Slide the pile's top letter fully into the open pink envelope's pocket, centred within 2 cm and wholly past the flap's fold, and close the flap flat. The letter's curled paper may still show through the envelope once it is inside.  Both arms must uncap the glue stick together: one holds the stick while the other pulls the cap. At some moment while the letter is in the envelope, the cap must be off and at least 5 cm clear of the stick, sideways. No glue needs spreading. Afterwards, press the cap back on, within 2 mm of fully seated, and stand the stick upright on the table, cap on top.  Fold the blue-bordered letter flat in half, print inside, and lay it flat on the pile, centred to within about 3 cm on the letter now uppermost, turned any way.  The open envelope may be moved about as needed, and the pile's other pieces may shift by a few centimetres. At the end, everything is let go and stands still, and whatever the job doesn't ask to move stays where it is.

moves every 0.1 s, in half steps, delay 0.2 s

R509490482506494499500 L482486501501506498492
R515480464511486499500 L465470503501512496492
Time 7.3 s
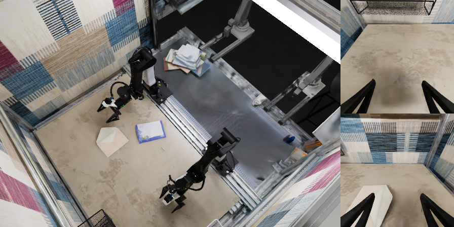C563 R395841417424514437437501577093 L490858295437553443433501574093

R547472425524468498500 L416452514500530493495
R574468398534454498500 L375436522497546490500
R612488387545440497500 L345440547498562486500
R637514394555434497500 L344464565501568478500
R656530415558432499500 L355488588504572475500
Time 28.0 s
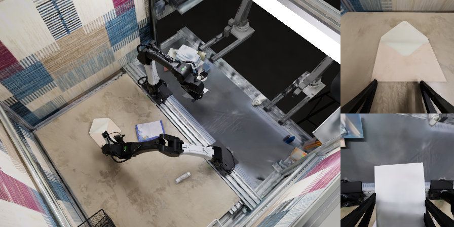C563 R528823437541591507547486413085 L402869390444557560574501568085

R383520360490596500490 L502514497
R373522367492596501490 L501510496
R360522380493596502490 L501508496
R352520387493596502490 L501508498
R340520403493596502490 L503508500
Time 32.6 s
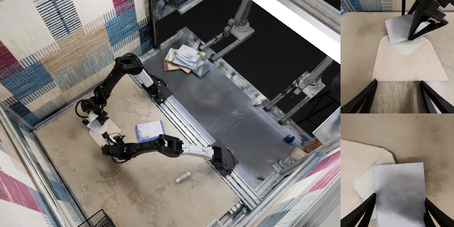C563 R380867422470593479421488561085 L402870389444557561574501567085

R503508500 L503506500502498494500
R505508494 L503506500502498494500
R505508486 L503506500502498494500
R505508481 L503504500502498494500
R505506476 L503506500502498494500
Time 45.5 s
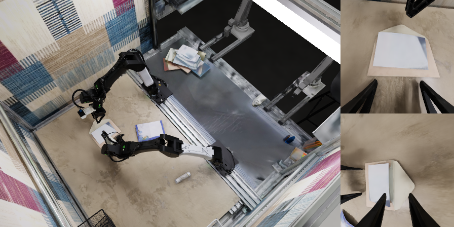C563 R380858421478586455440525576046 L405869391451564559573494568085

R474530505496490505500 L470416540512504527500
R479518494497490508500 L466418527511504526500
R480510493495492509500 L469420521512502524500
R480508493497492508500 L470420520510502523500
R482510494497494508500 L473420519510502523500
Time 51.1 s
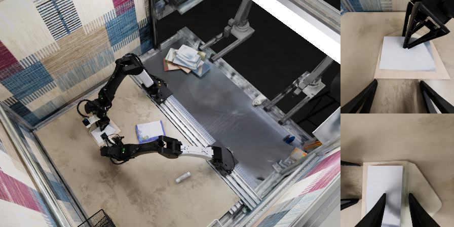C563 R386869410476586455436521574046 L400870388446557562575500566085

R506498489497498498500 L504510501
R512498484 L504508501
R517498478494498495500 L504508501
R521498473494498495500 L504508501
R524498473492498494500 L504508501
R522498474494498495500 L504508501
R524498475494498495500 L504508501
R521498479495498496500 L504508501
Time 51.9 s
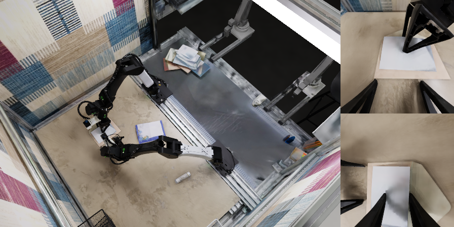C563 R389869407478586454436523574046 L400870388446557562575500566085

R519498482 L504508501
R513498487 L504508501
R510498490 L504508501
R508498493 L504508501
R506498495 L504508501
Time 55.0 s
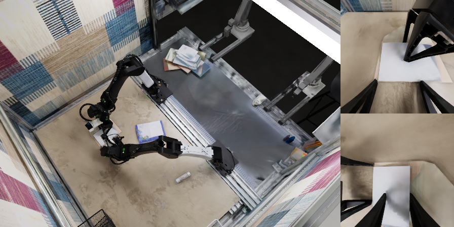C563 R392869403479585452436525573046 L400870388446557562575500566085

R501498496 L504508501
R501498496 L504508501
R501498496 L504508501
R500496497 L504508501
R500498497 L504508501
L504508501
L504508501
R500498497 L504508501
L504508501
L504508501
L504508501
L504508501
L504508501
L504508501
L504508501
L504508501
L504508501
L504508501
L504508501
R502494507 L507492498
R504492518 L508476496
R499486522500500503500 L508458496
R495482524 L508438496
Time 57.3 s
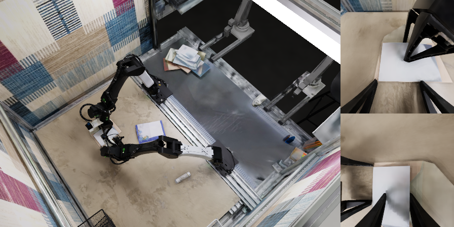C563 R392868403478585452436525573046 L401870388446557562575500566085

R487482530 L505426496
R479480537507502500500 L502412497
R465478546509504502500 L496408495501498506500
R451474553509504505500 L490404493501496511500
R441476561508504506500 L484404488502496514500
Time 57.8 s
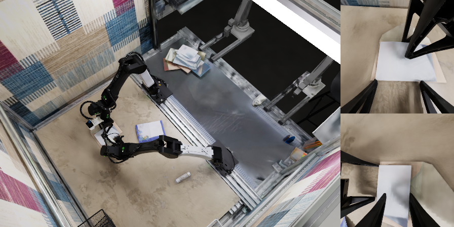C563 R393864406482584449435528571046 L404869389452562562576494565085

R438482568508504506500 L483402487502496517500
R437492572509504505500 L481402495502496517500
R436500574509502505500 L476402502503496520500
R440508568509500505500 L478404516504496521500
R446520564510500500500 L478406526505496524500
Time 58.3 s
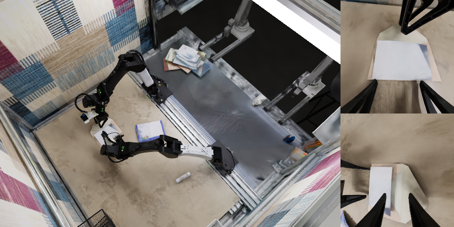C563 R383859415478583449436527571046 L405869390453563562576492565085

R460530552511500499500 L477410530506496525500
R469532544512500497500 L478414531506494525500
R479526534511502499500 L479416521505494524500
R481522528510502497500 L479420511506494522500
R482520527510504497500 L477418500504494521500
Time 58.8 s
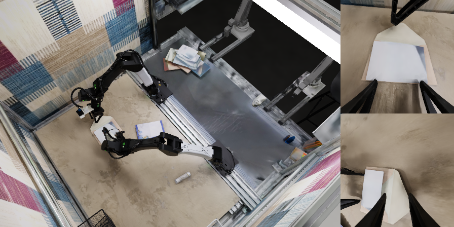C563 R379860420479583448434527570046 L405869398452561563576493564085

R482520527510504497500 L478418493503494520500
R482522527511506499500 L480418490503494520500
R482522527511506499500 L480420490503494520500
R485520526510506497500 L480420490503494520500
R490514520508504499500 L480418490502494517500
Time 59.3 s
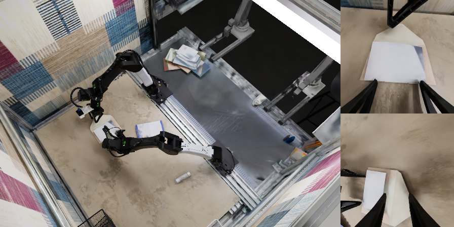C563 R378861421480583449434527570046 L404869399451560564576494564085

R492506514507502500500 L480420490502494517500
R498502506 L480422493502496517500
L482434494502498517500
L486458495500500513500
L494486495501500506500
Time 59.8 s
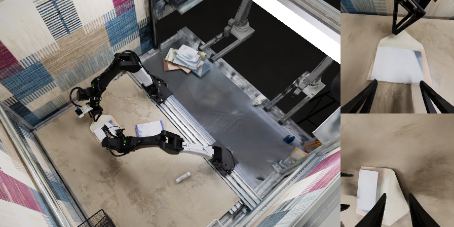C563 R376863423479585452436525572046 L403861398447557563575497566085

L498506496
L498510496
L500510497
L500510497
L500510500
L502508501
L500508503
L500508500
L500508500
L500508500
L500508503
L500508503
L500508503
L500508500
R493502510497510498500 L498516516500508500500
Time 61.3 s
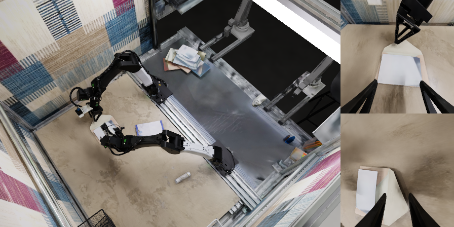C563 R376863423479585453436524573046 L402858398445555563575499566085

R484504521494518495500 L495522529500514500500
R491508528487518490500 L498534529498514499500
R496512535483514487500 L507546523499512494500
R512518527479508484500 L514550521499508494500
R523520515478502483500 L514546518499506494500
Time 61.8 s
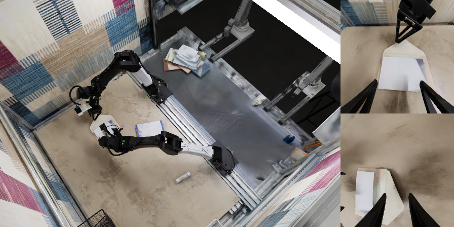C563 R374863427477585452441528576046 L399862399446554565577501564085

R527518501481500485500 L511536516
R525514491483498489500 L509536515
R516508489488498493500 L509540515
R510506493491500495500 L512542514
R506504495492500497500 L512544514
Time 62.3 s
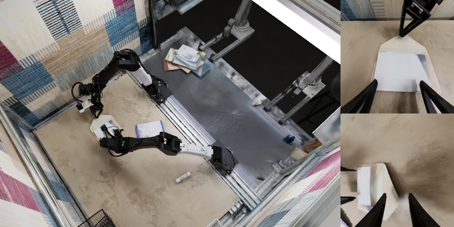C563 R378866429483582445444538574046 L399867400447555565578500563085

R507504498494502498500 L512546514
R507506498495502496500 L515544514
R507504498495502496500 L516544512499504494500
R504502498 L517544511498502493500
L518544509496502492500
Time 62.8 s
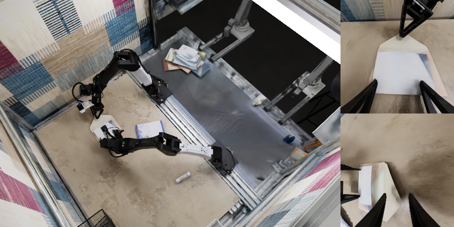C563 R378866429483581444445540573046 L399868400447552566578501562085

L518544509497502490500
L518544509497502490500
L518542506496500489500
L518542506496500489500
L519542505495500486500
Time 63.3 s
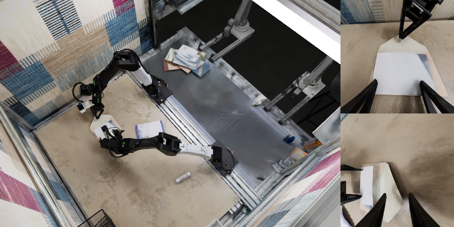C563 R378866429483580443445541573046 L398868401446550568579502561085

L519542505495500486500
L518544503495500486500
L518542503495500486500
R502500501 L518542503495500486500
R510498490 L519542505495500486500
R520496477 L519542505495500486500
R523478470 L518542503495500486500
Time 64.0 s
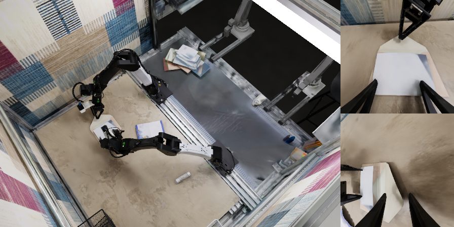C563 R379866429484580443445541573046 L398868401446550568579502561085

R521456463 L518542503495500486500
R515438464500500507500 L519542505495500486500
R513434470501500508500 L519542505495500486500
R516442472504502505500 L518544503495500486500
R518452473505502504500 L519544505495500486500
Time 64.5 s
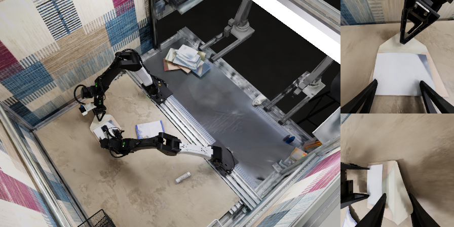C563 R384863423486579441445543572046 L398868401446550568579502561085

R518466471504502505500 L518542503495498486500
R516474469504504508500 L518542503495500486500
R507480478504504508500 L518494503495498486500
R501484488504504508500 L518448503495498486500
R491480498503504510500 L527428491495500486500
